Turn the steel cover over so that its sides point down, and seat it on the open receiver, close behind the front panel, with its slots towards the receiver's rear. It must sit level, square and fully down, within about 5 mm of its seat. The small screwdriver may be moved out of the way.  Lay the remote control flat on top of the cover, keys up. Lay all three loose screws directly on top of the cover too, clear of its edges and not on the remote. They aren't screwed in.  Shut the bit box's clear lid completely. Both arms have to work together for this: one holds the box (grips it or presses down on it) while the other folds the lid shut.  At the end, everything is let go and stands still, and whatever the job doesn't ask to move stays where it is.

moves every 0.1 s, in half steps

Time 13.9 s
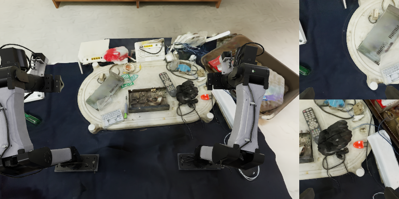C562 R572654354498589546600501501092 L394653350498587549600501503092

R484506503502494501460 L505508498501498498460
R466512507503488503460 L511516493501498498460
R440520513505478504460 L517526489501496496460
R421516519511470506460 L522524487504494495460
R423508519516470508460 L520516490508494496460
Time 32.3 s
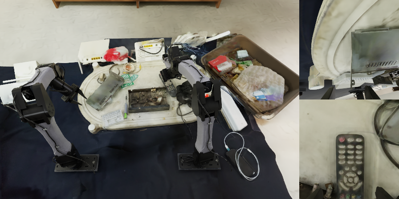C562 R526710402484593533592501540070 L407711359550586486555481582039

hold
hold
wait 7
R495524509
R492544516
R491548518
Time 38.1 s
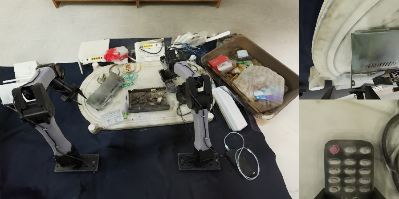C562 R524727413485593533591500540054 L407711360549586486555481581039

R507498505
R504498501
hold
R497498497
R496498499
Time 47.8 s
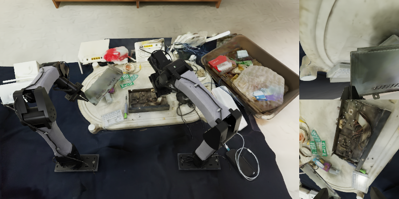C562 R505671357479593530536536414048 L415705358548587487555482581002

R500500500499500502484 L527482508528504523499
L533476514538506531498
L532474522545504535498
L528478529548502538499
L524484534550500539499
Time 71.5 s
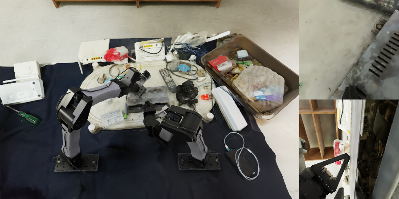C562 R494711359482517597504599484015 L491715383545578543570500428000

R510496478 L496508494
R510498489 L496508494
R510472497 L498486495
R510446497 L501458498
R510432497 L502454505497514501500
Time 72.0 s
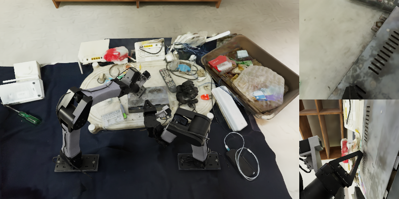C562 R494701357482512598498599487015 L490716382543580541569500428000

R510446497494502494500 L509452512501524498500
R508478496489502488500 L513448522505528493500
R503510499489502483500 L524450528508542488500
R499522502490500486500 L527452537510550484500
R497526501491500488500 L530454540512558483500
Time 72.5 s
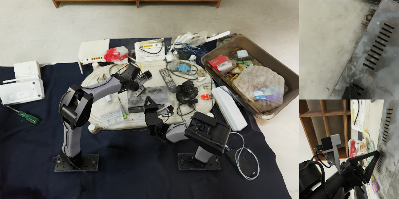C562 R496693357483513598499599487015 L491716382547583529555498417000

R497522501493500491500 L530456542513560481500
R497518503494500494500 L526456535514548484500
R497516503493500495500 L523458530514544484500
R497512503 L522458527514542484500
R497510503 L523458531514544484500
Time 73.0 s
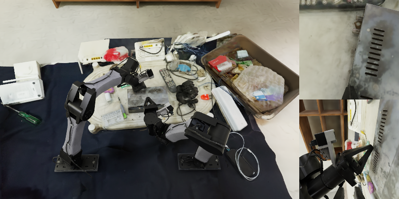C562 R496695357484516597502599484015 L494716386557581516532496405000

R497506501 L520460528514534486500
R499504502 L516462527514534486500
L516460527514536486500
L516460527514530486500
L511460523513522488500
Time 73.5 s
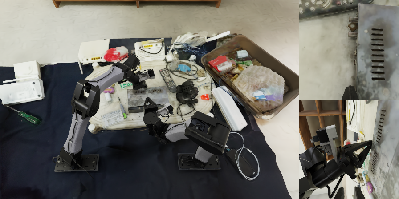C562 R496695357484517597502599483015 L495719387559580505516495401000

L510446519514514486500
L515428522517510483500
L517426525517508481500
L517428525516508480500
L517430523515506482500
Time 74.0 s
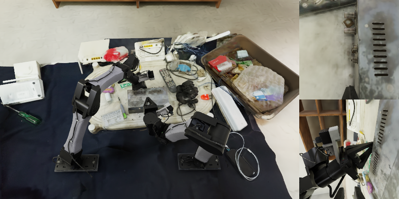C562 R496695357484517597502599483015 L495718387560580502512494401000

L515436524516504485500
L509450522514500490500
L504460518512500491500
L505462517511498493500
L505466515511498493500
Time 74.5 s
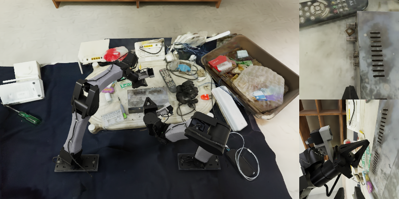C562 R495695357483517597502599483015 L495714388564577504510496401000

L506476513510500495500
L506490508507500498500
L503504503
L500510500
L500510500
L500510500
L500510500
L500510500
L500510500
L498510499
L498510499
L497510501
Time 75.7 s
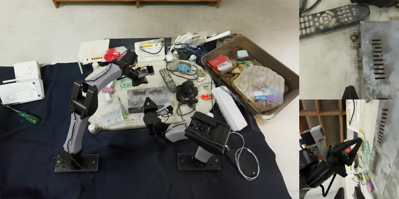C562 R495695357483517597502599483015 L496710390566575507510500401000

R511500504499494491540 L499500497
R525498507497488484540 L498488493
R545496512495480473537 L498474487
R563494514492474463516 L494462481
R568496512490466456508 L484454469497492501500
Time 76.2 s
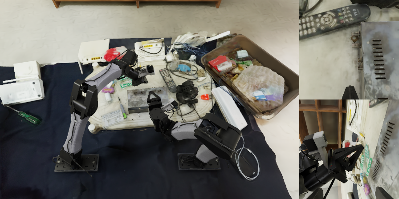C562 R502692361478519596511598483069 L496709390565575507510501401000

R561506507486462450500 L472446458498490499500
R558520499483458445500 L461448448499484497500
R553528495480456444500 L459456454502480494500
R553534493480454444500 L455472460502478494500
R551532493479452446500 L454480467503476492500
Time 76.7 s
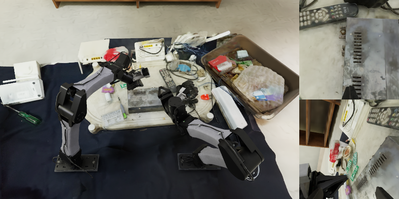C562 R516692365469534589539590480069 L489703379565575511517500401000

R544522496480452448500 L454480469503474492500
R536506500485452452500 L451478470505472491500
R528500504486450455500 L448474473505472491500
R528502504486450455500 L447474475505472491500
R526506509486452455500 L449476476505472491500
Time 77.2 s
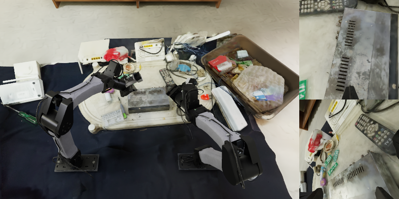C562 R527692370463551578566574484069 L480701371565573520529500404000

R523518512484452454500 L448480473505472491500
R521530514482454455500 L448484469505472491500
R520532516484456456500 L448484469505472491500
R516528521486456457500 L447482470505472491500
R512528526486456457500 L446482472505472491500
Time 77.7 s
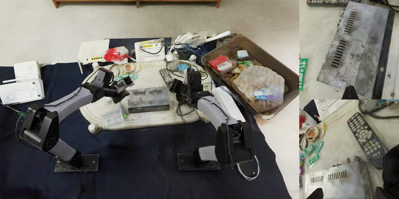C562 R531695378462567564585553496069 L471698363565570530542501409000

R508528531486458457500 L445486470503472492500
R507532534486460457500 L445488470503472492500
R504538536484460456500 L446492468503472492500
R503542539484462456500 L444492467503472492500
R500544542484464454500 L444494465503472492500
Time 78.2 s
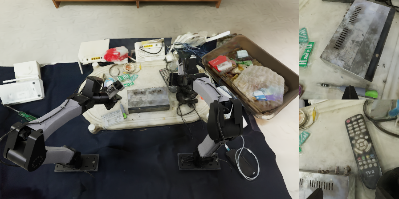C562 R530700390465579550594532515069 L461696356563567540553501415000

R501544539484466454500 L448494469503474492500
R502534518486474463500 L461498480500478494500
R502530511486476467500 L467502486499482496500
R504528506485480469500 L471506487499484497500
R504528514487482470500 L470510483499484497500
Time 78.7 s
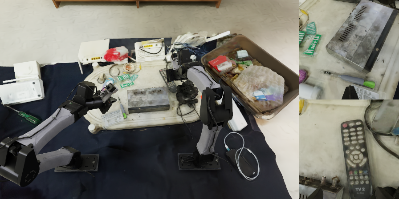C562 R529705399473587542595515528069 L455694352561564547560501420000

R504530508487484472500 L474508484499486497500
R505524493488488479500 L479508488496488499500
R507520492490490481500 L480510491496488499500
R506518494489490483500 L480514491496488499500
R504518501492490482500 L479514488496490499500
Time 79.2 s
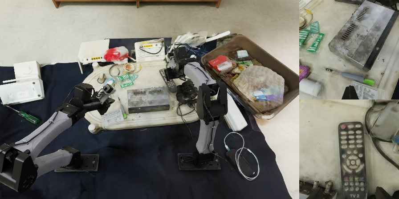C562 R529707402478590538594508535069 L453693351560563549563501422000

R502522501490490481500 L479514488496490499500
R503522497490490481500 L479512486496490499500
R504520495489492483500 L481514487496490501500
R506516489489496488500 L485516488494492500500
R507514486491498490500 L486518491493492502500
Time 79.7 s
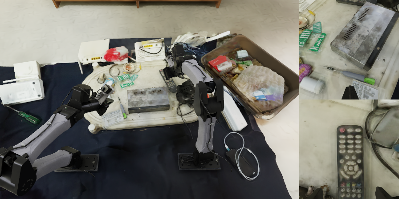C562 R529708404482591536592503538069 L452692350560562551564502423000

R506512483492498493500 L486520491493492502500
R505512485492498493500 L487520489493492502500
R505512485492498493500 L487520489493492502500
R505510487494498494500 L488516492494494500500
R501508492495500496500 L491510495496496501500
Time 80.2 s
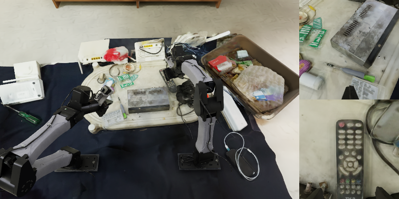C562 R529709403483593534592502539069 L451693350558563551566501425000

R501504496 L495506496
L499504497
hold
hold
hold
R496524511
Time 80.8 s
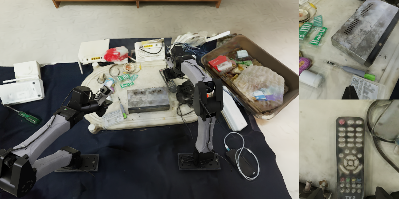C562 R529710402484593532592502539069 L450694349558563551567500426000

R493544519
R493548521
R491544524
R491532526510500501500
R491526526512498502500
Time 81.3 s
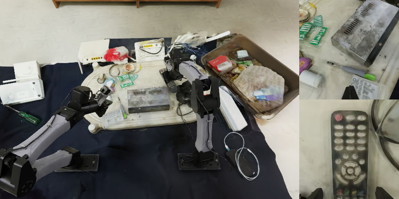C562 R529718403485594529592502539069 L450694349558563551567500426000

R493530521509498503500
R493532513506500502500
R496536505
R497536501
R497534501
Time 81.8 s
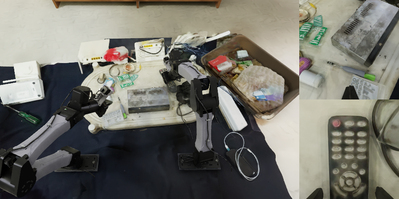C562 R529722406485594532592502539069 L450694349558563551567500426000

R497534501
R497530501
R498524499
R497520501
R498516499
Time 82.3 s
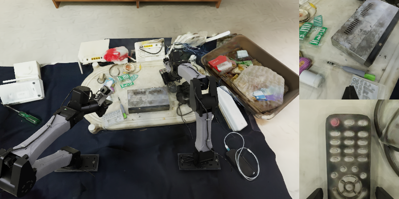C562 R528724406485593532592501539069 L450694349558563551567500426000

R498516499
R498516499
R498514499
R497508501
R497504501
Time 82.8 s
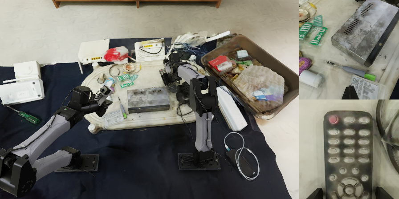C562 R528726406485593533592501539069 L450694349558563551567500426000

hold
hold
hold
hold
R499500497500500500495
R499500497500500500495
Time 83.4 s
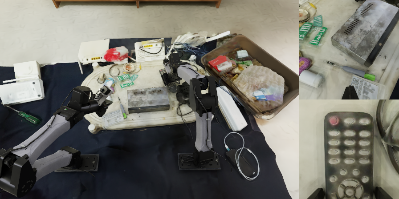C562 R528726406485593533592501539066 L450694349558564551567500426000

R499498497500498500490
R500496500500500500490
R501496503500500500490
R501496503500500500490
R499496502500500500490
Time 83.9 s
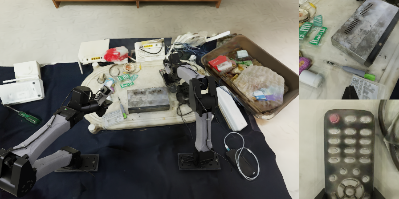C562 R528727406485593533592501540053 L450694349558564551567500426000

R499496502500500500490
R499496502500500500495
R499496502500500500495
R496484511500500500495
R492472523500500500505
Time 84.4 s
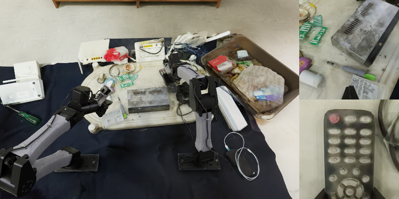C562 R528726406485593533592501539053 L450694349558564551567500426000

R489450524
R491434518
R495428502
R498426493
R502450488
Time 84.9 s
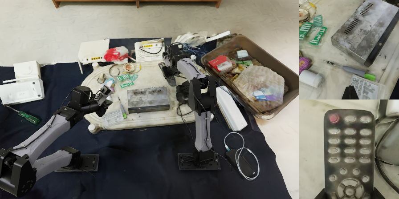C562 R526715411484593534592501540053 L450694349558564551567500426000

R503466486
R502478488
R501480492
R499478496
R500476500
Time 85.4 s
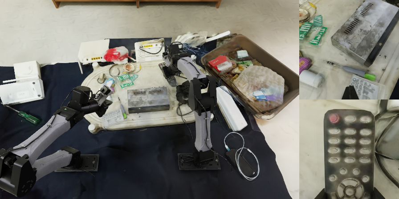C562 R527715409485594531592502540053 L450694349558564551567500426000

R499476502
R499476502
R499480502
R500484500
R499484502
R501484503
R501484503
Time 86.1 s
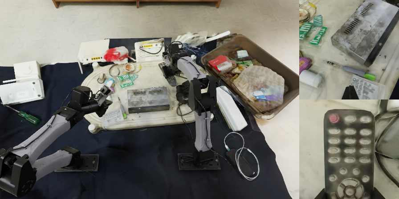C562 R527714409485594531592502540053 L450694349558564551567500426000

R501486503
R501488503
R501494503
hold
hold
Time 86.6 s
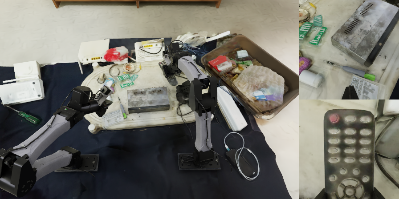C562 R527712409484593533592501540053 L450694349558564551567500426000

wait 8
R491500490500488500500
R480498480500478500500
R465494466500464500500
R454490452500452500500
R445488440497442501500
R442490437497438503500
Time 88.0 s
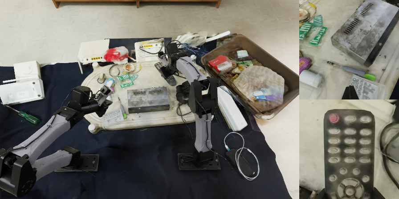C562 R521709406481593532583498556053 L450694349558564551567500426000

R443496433495436502500
R445504427493436502500
R446508426491436501500
R445510423490436503500
R445510423490436503500
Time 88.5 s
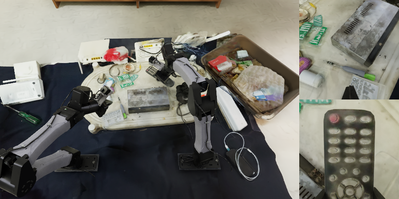C562 R513707399473593525562497578053 L450694349558564551567500426000

R445512421490436503500
R445514421490434503500
R448516420490434503500
R449518418490436505500
R450522419490436505500
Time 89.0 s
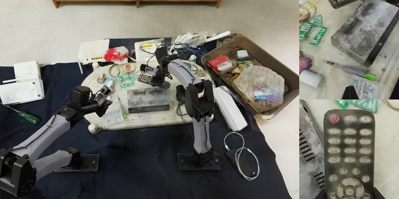C562 R503708390467593514528496596053 L450694349558564551567500426000

R450524419488438504500
R456526421488442504500
R465526430486452504500
R473532439486460504500
R479536446486466504500
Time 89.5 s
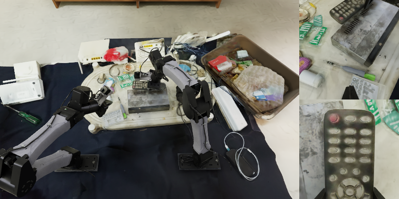C562 R496708383465593506502494600053 L450694349558564551567500426000

R481540451484470503500
R483544452482474502500
R486550455482480502500
R491556459480486501500
R493562461480490501500
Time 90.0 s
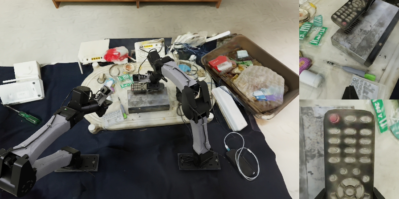C562 R495708381464593505493492599053 L450694349558564551567500426000

R494564462480490501500
R494560464480490501500
R492554469482492502500
R489550471483492505500
R491550471483492505500
R489550471484492503500
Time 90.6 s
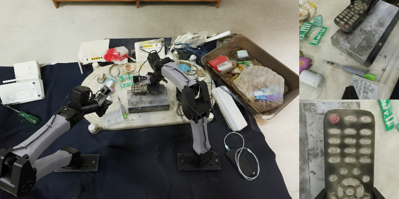C562 R495710379465594502492495600053 L450694349558564551567500426000

R491550471484492503500
R492544476486494504500
R493534483489494502500
R496516492495496502500
hold
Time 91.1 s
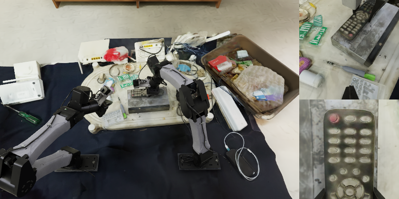C562 R494716376464593495490501599053 L450694349558564551567500426000

hold
hold
R498498499499500502515 L500500500500500500527
R498498499500500500515 L500500500500500500527
R502500501500502500510 L500500500500500500518
R504502501
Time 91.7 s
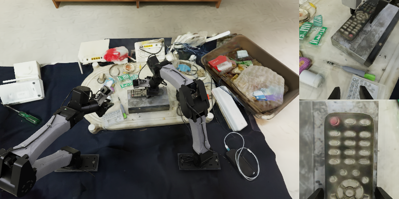C562 R494716376462593495488501599067 L450694349558564551567500426026

hold
R504502499
R504488499
R504474499
R507454498
R506434500
R520422499501508498500 L503502497498494499500
